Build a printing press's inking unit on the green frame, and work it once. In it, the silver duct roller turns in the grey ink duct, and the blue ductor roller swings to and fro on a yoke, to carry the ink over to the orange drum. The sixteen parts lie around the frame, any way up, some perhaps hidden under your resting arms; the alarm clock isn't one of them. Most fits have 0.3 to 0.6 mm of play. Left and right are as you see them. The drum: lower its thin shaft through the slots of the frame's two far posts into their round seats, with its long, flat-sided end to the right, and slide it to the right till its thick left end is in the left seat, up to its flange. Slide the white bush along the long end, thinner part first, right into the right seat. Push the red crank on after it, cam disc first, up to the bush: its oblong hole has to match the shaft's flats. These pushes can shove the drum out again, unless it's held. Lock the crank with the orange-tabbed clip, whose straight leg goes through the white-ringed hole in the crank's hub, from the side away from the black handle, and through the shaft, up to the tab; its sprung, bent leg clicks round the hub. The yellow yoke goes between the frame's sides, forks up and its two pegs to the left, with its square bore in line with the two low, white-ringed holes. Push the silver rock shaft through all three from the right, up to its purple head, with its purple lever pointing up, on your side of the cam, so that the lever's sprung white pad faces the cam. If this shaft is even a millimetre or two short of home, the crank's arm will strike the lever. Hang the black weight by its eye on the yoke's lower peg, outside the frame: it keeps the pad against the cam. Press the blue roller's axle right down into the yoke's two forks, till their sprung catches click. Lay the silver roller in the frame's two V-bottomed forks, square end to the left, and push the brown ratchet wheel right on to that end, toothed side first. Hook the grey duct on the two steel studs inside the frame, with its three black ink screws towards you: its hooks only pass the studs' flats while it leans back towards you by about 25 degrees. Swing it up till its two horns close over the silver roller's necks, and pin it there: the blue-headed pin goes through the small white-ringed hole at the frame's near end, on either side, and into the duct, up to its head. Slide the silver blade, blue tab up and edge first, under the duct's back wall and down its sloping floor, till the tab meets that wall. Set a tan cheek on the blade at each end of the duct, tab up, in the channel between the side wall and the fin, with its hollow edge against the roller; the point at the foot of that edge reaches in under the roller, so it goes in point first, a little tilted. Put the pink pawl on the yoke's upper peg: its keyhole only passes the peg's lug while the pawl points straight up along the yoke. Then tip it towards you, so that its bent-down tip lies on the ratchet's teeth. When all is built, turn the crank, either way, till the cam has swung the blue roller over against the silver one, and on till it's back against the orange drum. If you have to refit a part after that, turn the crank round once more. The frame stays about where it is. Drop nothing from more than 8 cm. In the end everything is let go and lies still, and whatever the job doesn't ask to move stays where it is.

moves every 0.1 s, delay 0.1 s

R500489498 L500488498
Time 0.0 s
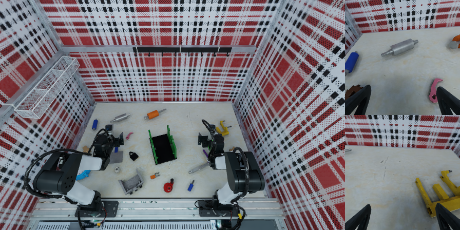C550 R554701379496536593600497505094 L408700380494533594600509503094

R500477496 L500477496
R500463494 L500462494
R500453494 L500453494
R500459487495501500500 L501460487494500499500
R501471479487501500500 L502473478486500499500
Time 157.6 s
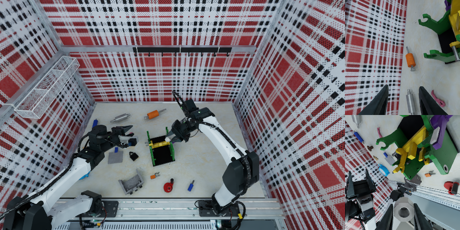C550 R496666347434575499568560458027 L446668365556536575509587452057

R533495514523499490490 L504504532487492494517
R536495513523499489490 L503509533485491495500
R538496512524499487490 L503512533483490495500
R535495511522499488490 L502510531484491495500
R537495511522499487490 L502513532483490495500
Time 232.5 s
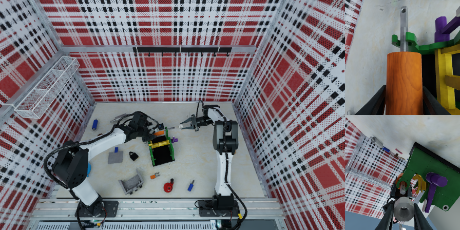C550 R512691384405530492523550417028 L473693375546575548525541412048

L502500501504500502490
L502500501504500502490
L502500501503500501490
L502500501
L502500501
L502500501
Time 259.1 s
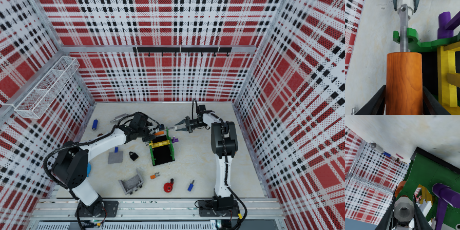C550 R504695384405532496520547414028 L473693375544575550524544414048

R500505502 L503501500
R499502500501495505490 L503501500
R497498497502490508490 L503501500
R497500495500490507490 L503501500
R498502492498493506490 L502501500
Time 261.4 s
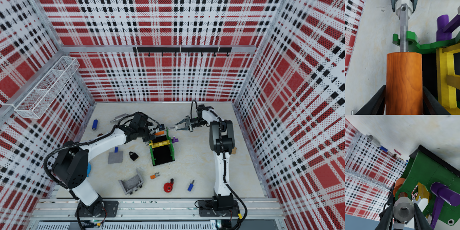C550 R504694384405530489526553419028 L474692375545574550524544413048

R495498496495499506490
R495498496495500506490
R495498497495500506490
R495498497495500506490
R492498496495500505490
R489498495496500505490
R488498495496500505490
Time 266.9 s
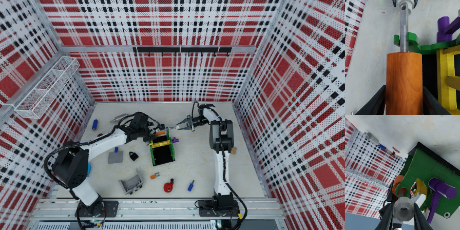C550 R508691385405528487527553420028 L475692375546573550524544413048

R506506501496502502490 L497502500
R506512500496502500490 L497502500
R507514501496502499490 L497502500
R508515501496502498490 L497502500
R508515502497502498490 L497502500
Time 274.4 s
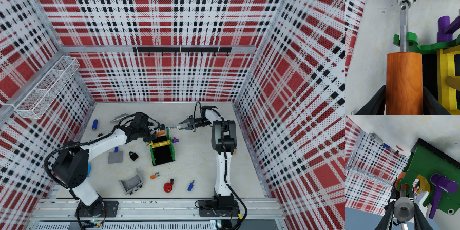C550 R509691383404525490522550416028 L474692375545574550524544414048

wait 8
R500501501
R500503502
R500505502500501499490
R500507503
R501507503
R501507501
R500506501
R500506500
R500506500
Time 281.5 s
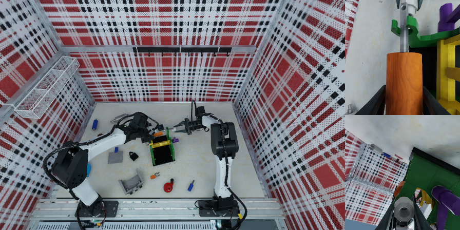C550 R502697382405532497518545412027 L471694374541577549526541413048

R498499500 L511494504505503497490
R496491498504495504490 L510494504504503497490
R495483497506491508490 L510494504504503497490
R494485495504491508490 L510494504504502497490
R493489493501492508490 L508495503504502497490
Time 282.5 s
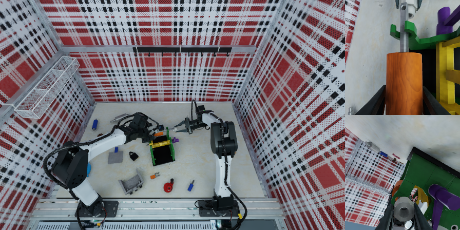C550 R504696382406534493524549416028 L472694374543576549524542413048

R490478502503497513490 L506495504503501498490
R491483501502497511490 L506495504503501498490
R491487501502497510490 L506495504503501498490
R492490500501497508490 L506495504503501498490
R492491500501497508490 L506495504503501498490
R491490498499497509490 L506495504503501498490
R490489496498497509490 L506495504503501498490
R490486497498497510490 L506495504503501498490
R490483497499497511490 L506495504503501498490
R490483497499497511490 L506495504503501498490
R490483497499497511490 L506495504503501498490
R490483497499497511490 L506495504503501498490
R490483497499497511490 L506495504503501498490
R490484498499497511490 L506495504503501498490
R491484498499497511490 L506495504503501498490
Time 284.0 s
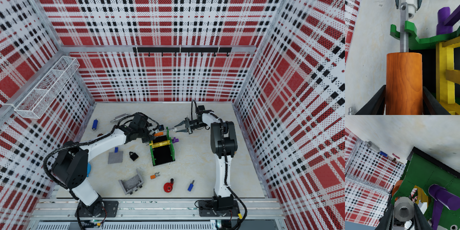C550 R504696382406534493524549416028 L472694374543576549525542413048

R491484497500497510490 L506495504503501498490
R491484497500497510490 L506495504503502499490
R489485497500498510490 L506495504503502499490
R487485497500499509490 L506495504503502499490
R486485496500499509490 L506495504503502499490
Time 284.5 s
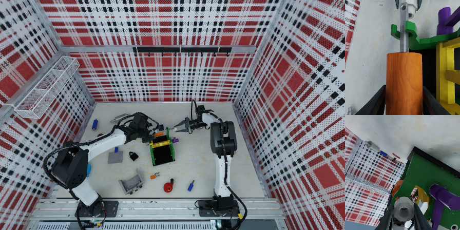C550 R503696382406533493524548416028 L472694374543576549525542413048

R485485494500498509490 L506495504503502499490
R500500500500500500490 L507494503503502498490
R500500500500500500490 L508494503503503498490
R500499500 L508494503503503498490
L508494503503503498490
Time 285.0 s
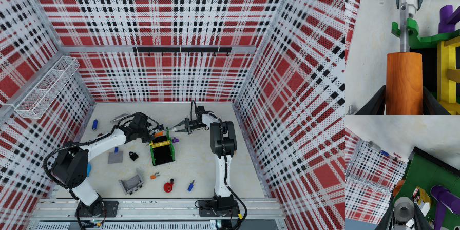C550 R503696382405532493522547415028 L472694374542576549526542413048

R497492497501498503490 L508494503503503498490
R495486495502495506490 L508494503503503498490
R495488493500495506490 L508494503503503498490
R494491490498496505490 L508494503503502498490
R492486489497497508490 L507496502502502498490
R491479489497497510490 L506495503503502499490
R491474492500497512490 L506495503503502499490
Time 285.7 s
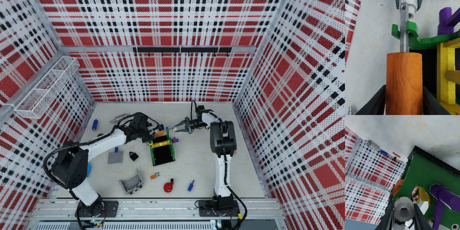C550 R503696382406532492524548416028 L472694374543576549525542413048

R491469495502497514490 L506495503503502499490
R492473498504498512490 L506495504503502499490
R493477501505498511490 L506495504503502499490
R494483500503498508490 L506495504503502499490
R494488499502498506490 L506495503503502499490
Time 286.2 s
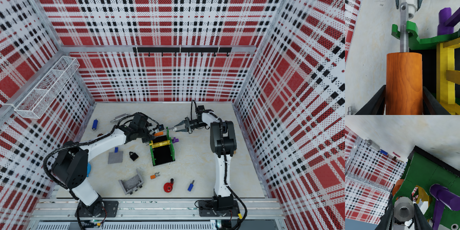C550 R503696382406532492524549416028 L472694374543576549526542413048

R495492499502498505490 L506495503503502499490
R495494499501499504490 L506495503503502499490
R494493496499498505490 L506495504503502499490
R493491493497498506490 L506495504503502499490
R493491493497498506490 L506495503503502499490
R493488494498498507490 L506495503503502499490
R493484495499498508490 L506495503503502499490
R493484495499498508490 L506495504503502499490
R492484495499498508490 L506495503503502499490
R492484495499498508490 L506495504503502499490
R493484495499498508490 L506495503503502499490
R492484495499498508490 L506495503503502499490
R492484495499498508490 L506495503503502499490
R493484495499498508490 L506495504503502499490
R493484495499498508490 L506495504503502499490
R494486496499498507490 L505495503503503499490
R497488497499498506490 L504495502502503498490
R498490498500499505490 L503496502502504498490
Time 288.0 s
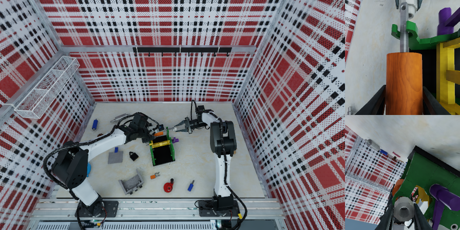C550 R503696382406532491524549417028 L472694374543576549526542413048

R500492499500499505490 L501496501501504498490
R502494500500499504490 L500496501501505499490
R504496501501500503490 L499496500501505499490
R506498503 L498497500501505499490
R509500505501501501490 L498497500501504500490
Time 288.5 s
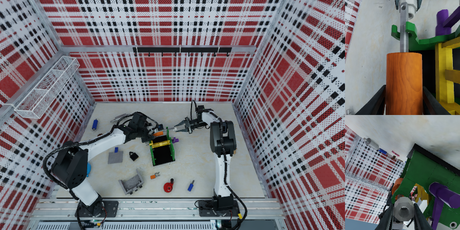C550 R503695382406532490525549417028 L472694374546575547524540412048

R513500506 L498497500501504500490
R517501508 L498497500501503500490
R520501509 L498497500501503501490
R523500509 L498497500501503501490
R525497508500503502490 L498497500
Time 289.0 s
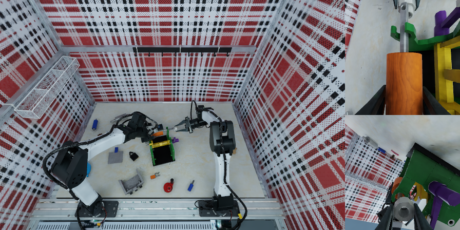C550 R505694382406532489527551418028 L472694374547575546523540411048

R523497505499503503490 L498497501
R519502502497502502490 L498497501
R516506500496501502490 L498497502
R516508500495501502490 L497497502
R515510500495502501490 L498496502
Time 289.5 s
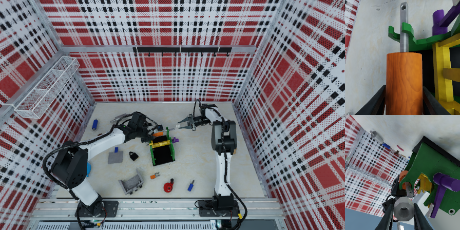C550 R508688384404526490523554419028 L472694374547575546521540411048

R512512500495502499490 L498497502
R509513500496502498490 L498497502
R509514500497502498490 L498496502
R509514500497502498490 L498497502
R510514501497502497490 L497497502
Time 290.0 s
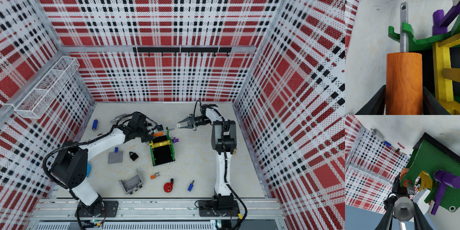C550 R509688383403524490522553418028 L472694374547575546521540411048

R510514501497502497490 L498496502
R510514501497502497490 L498497502
R510514501497502497490 L498497502
R510514501497502497490 L498497502
R510514501497502497490 L498497501
R509513501497502497490 L498497502
R508511501498501497490 L498497502
R505509501 L498497502
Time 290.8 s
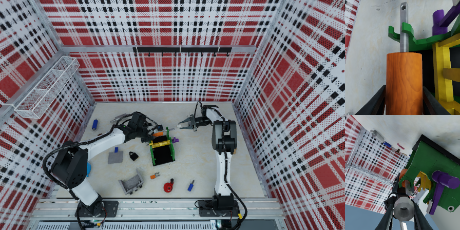C550 R511689384403524491520552417028 L472694374547575546521540411048

R502508500 L498497501
R502508500 L498497501
R502508500 L498497501
R502508500 L498497501
R502508500 L498497501
R502508500 L498497501
R502507500 L498497501
R501504500 L499497501
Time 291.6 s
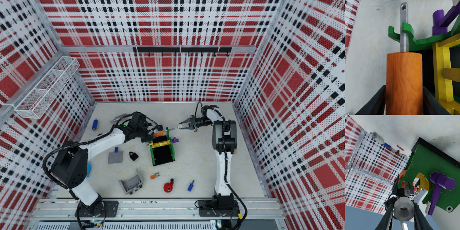C550 R511691383404525490521550416028 L472694374547575546521540411048

L500497500
L500497500
L500497500
L500497500
L501497500
R501498500 L501497500
L499496501500499502490
L497496501501497504490
L498496502501497504490
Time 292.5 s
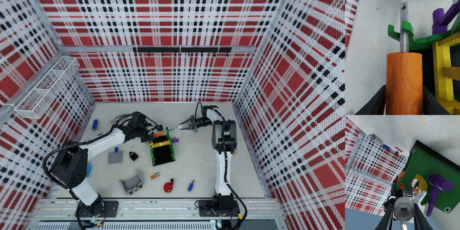C550 R511692383404526490522550416028 L471694373546576545521540411048

L499496504502497504490
L499496504502497503490
L500496505502497503490
L500497505502498502490
L500497505502498502490
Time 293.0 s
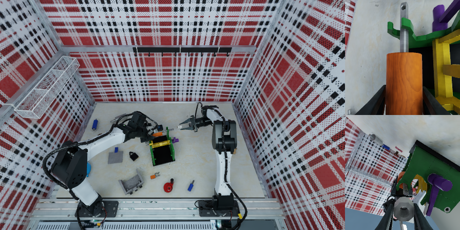C550 R511692383404526490522550416028 L471693373544577545521540411048

L500497505502498502490
L500497505502498502490
L500497505502498502490
L500497505502498501490
L500497505502498501490
L500497505502498501490
L500497505502498501490
L500497505502498501490
L500497505502498501490
L500497505502498501490
L500498505
L500498505
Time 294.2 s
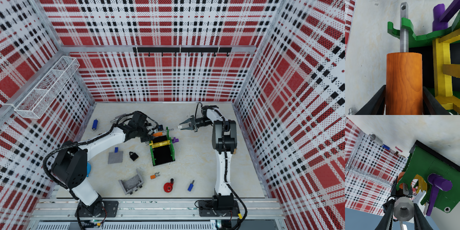C550 R511692383404526490522550416028 L471693373543578545520540411048

L500498505
L500498504
L500498504
L500498504
L500498504
L500498504
L500498504
L500498504
L500498504
L501501501504499501490
L501504498505500502490
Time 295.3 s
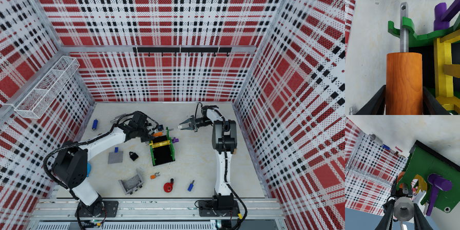C550 R511692383404526490522550416028 L471693374542578547521541412048

L500503499502500501490
L500501500498500500490
L500496503496500498490
L502493505494500496490
L505491503498501496490
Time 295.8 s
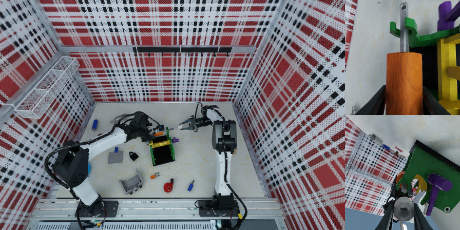C550 R511692383404526490522550416028 L472693375541578548522542412048

L505491500503501497490
L506494497507501499490
L507495496509502500490
L506498494504502499490
L505499494499502498490
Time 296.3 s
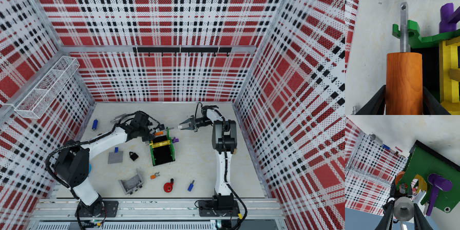C550 R511692383404526490522550416028 L472693375540577549522544413048

L505500493495502497490
L504500494492502497490
L504500496490502496490
L505498499496502497490
L506497499502502498490
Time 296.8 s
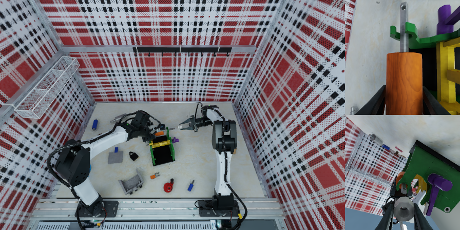C550 R511692383404526490522550416028 L473693375540579546522540411048

L505497499503502498490
L504497499503502498490
L503498500503501498490
L503498500503501498490
L503497500503502498490
L503497500503502498490
L503497500503502498490
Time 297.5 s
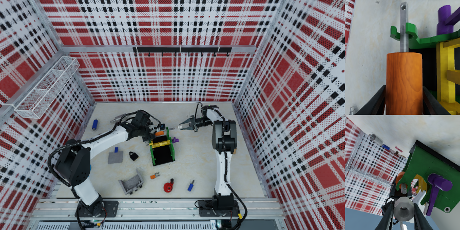C550 R511692383404526490522550416028 L473693375540579546522540411048

L503497500503502497490
L503497500503502498490
L503497500503502498490
L502499498505502498490
L501500496508502499490
L502499498505502498490
L502499499500502498490
L503497501496502497490
L504495501495502496490
